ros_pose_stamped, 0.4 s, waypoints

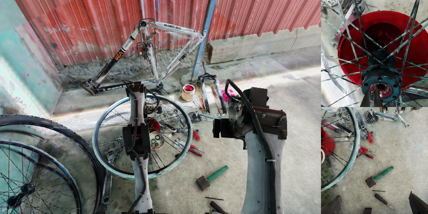R 279 -180 423, 48 0 -87, -3 -100 -1, 92. L 492 193 223, 11 1 -99, -98 -16 -11, 4. Camera -64 49 924, 68 4 -73, 3 -100 -3
right_pose: {position: {x: 0.2792, y: -0.1799, z: 0.4227}, orientation: {x: -0.968, y: 0.014, z: -0.250, w: 0.002}}
right_gripper: {position: 0.0918}
left_pose: {position: {x: 0.4925, y: 0.1931, z: 0.2225}, orientation: {x: -0.760, y: 0.648, z: -0.037, w: 0.040}}
left_gripper: {position: 0.0040}

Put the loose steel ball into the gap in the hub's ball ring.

right_pose: {position: {x: 0.2793, y: -0.1798, z: 0.4230}, orientation: {x: -0.968, y: 0.015, z: -0.251, w: 0.003}}
left_pose: {position: {x: 0.4928, y: 0.1973, z: 0.2199}, orientation: {x: -0.759, y: 0.649, z: -0.036, w: 0.039}}
left_gripper: {position: 0.0024}
